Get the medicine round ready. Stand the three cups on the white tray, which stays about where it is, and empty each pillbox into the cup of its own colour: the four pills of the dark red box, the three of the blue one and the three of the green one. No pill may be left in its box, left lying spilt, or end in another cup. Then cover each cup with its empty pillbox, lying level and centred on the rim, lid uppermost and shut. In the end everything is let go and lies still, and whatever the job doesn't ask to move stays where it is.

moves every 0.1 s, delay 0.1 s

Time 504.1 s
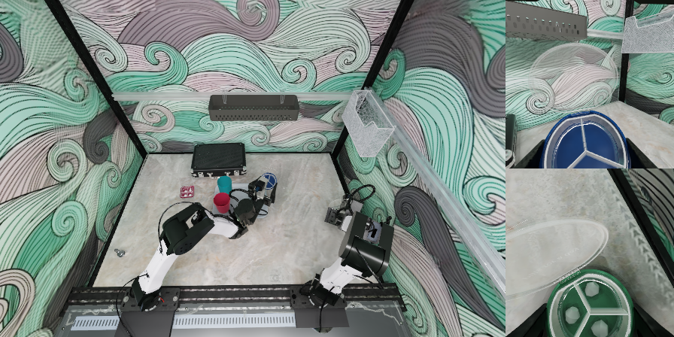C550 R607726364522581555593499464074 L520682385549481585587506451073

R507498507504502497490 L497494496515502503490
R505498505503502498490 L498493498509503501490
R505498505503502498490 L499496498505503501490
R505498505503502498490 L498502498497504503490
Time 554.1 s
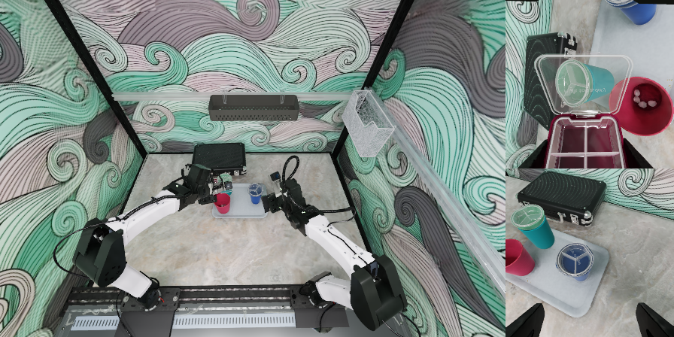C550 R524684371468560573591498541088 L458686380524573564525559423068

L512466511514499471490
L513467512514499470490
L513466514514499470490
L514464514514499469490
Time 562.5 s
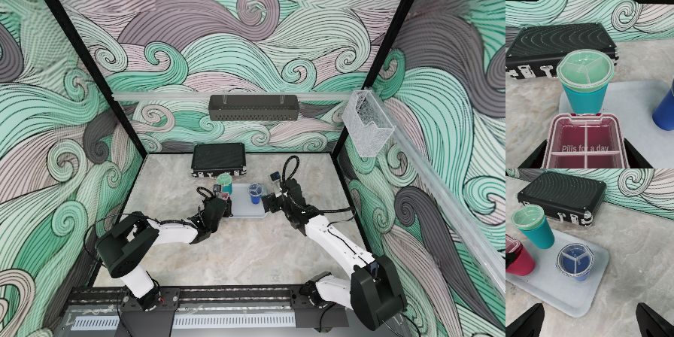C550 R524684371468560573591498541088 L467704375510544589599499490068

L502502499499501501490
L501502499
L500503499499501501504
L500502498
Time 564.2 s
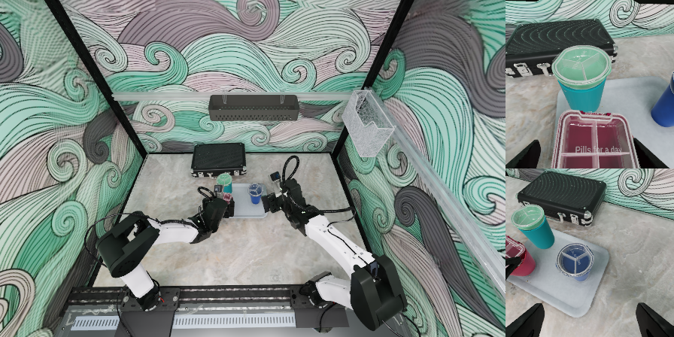C550 R524684371468560573591498541088 L468705374511546588599500488087

L494484476
L491478469502499498500
L489475467502499498500
L484475469501501499500
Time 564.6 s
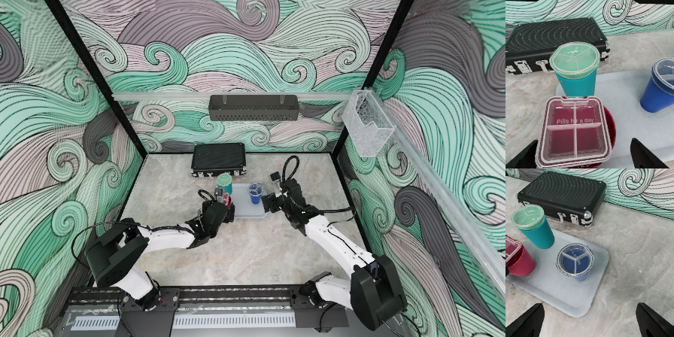C550 R524684371468560573591498541088 L468700365514547587599501484087

L481475471500503499500
L475477474499506500500
L474479475498509501500
L473482477497511502500
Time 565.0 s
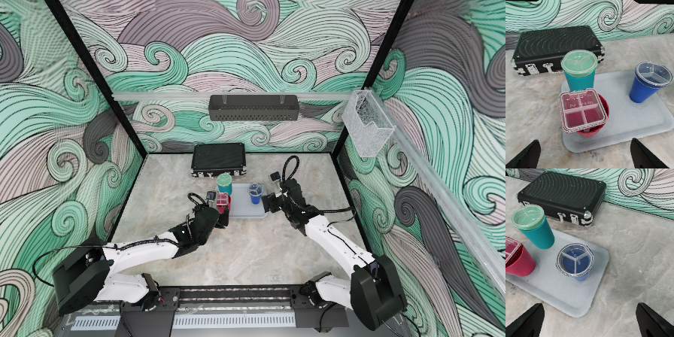C550 R524684371468560573591498541088 L463690356520546587598498478087

L472484479496513503500
L472487480496515504500
L472490479495516504500
L476494480495518505500
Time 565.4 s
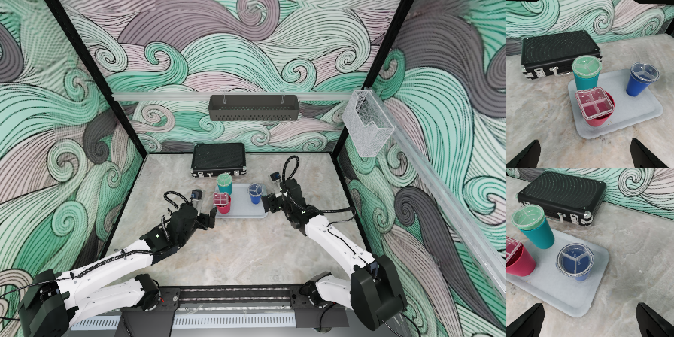C550 R524684371468560573591498541088 L453681352529547584595497469087

L481496480494520505500
L490499484495519504500
L498498488497517502500
L506493492500514500500
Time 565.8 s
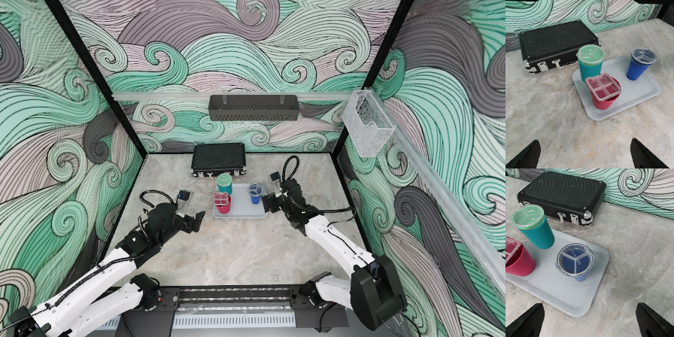C550 R524684371468560573591498541088 L445682347536555575591498458087

L507489496502510499500
L506485499504506498500
L504483502506503497500
L503483504506502497500
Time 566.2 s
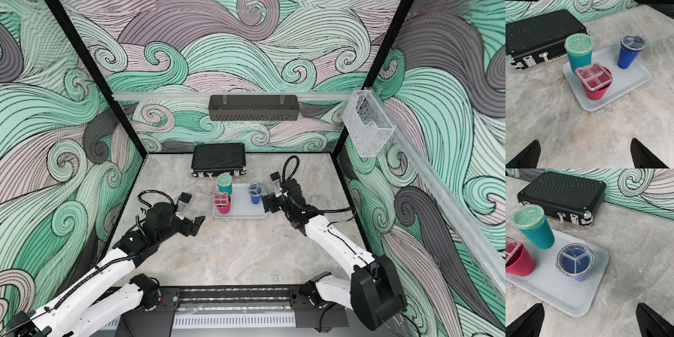C550 R524684371468560573591498541088 L446684345541558571587497451087

L502483504506501497500
L502484505506501497500
L502487504505500498500
L502492503504500499500
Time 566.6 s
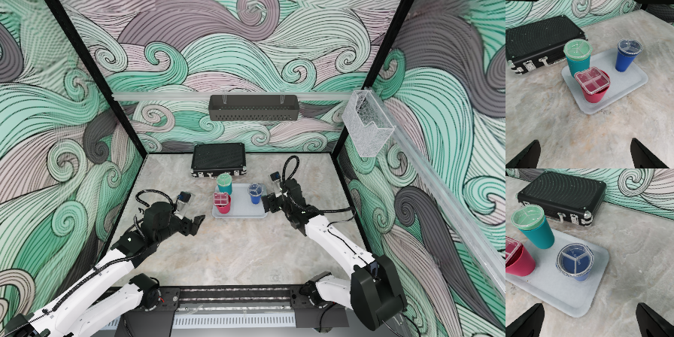C550 R524684371468560573591498541089 L447681346543555572587498450087

L501496502
L500498501
hold
hold
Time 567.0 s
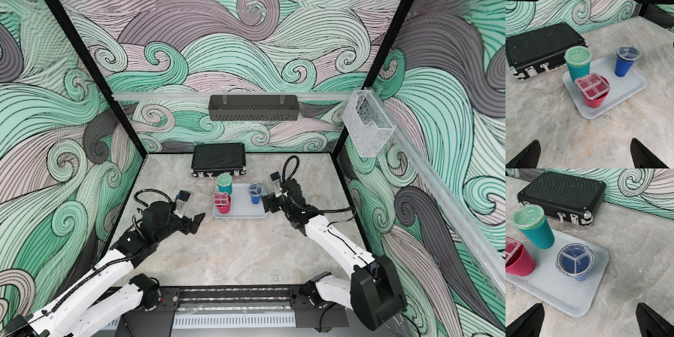C550 R524684371468560573591498541089 L447679347543553573587498450087

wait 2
L501502502499498500500
L501503504500496500500
L504507512500491500500
L506510519501487499500
L508515528501484499505
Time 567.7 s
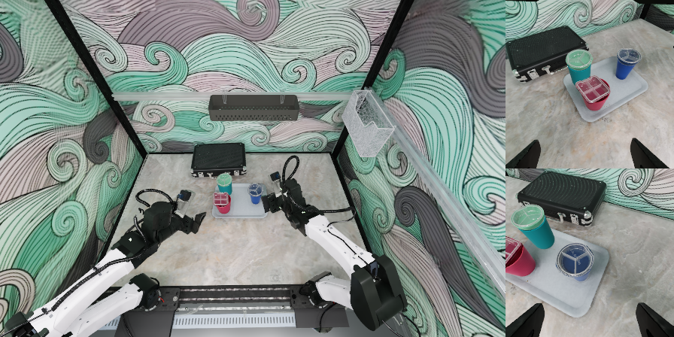C550 R524684371468560573591498541089 L449679348541551575588500453087

L507517533502482498505
L507516535503482497500
L508513535505483496500
L509510534506484495500
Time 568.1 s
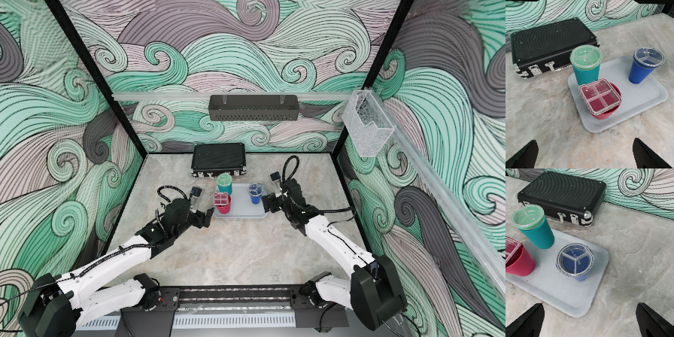C550 R524684371468560573591498541089 L453688357529554579593502464091

L509507530506485495500
L508502526506486495500
L506498522506488495500
L504499518505489496500
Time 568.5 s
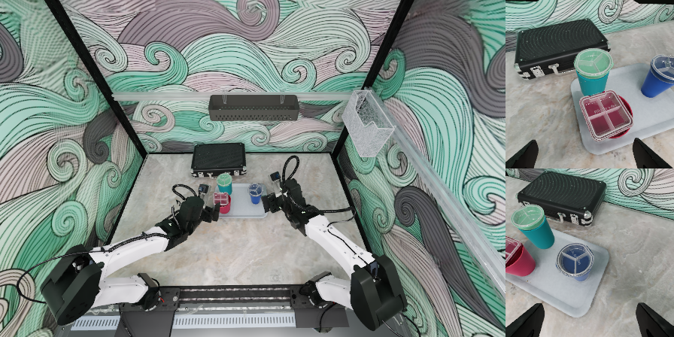C550 R524684371468560573591498541089 L457692365521550584597502474091

L503502513504490497500
L502505510502491497500
L502505509502492498500
L499505507501493498500
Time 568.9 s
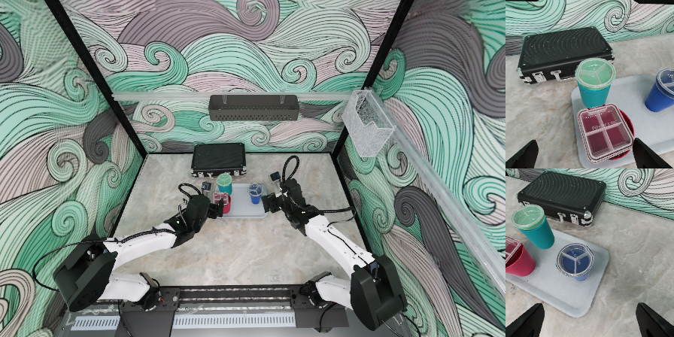C550 R524684371468560573591498541089 L459692368517547587598501480091

L500505506501493498500
L501507506501492498500
L501507505500493499500
L499507504500494499500
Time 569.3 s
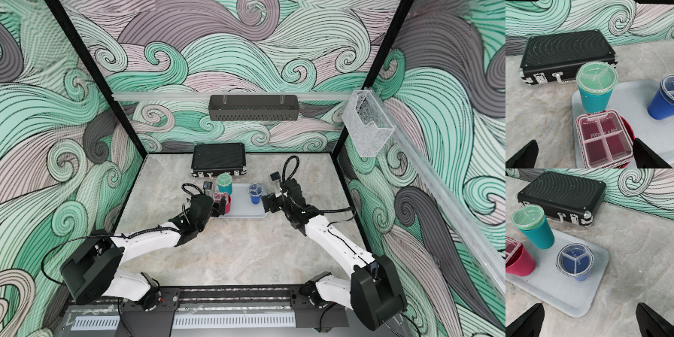C550 R524684371468560573591498541089 L460693370514545588599500484091

L497505502500495499500
L497504501500496500500
L497506500499497500500
L497506500499497500500
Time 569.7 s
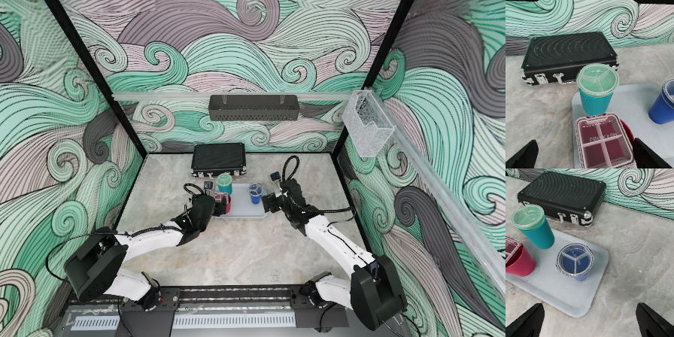C550 R524684371468560573591498541089 L460693370512544589599500486091

L497506500
L498504500
L499502500
hold
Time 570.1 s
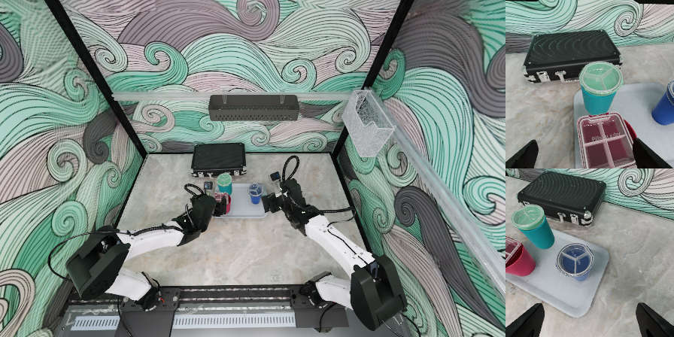C550 R524684371468560573591498541089 L460694371510545589599499489091

hold
L501502500499499501500
L502502501499498502500
L505503503499496503500
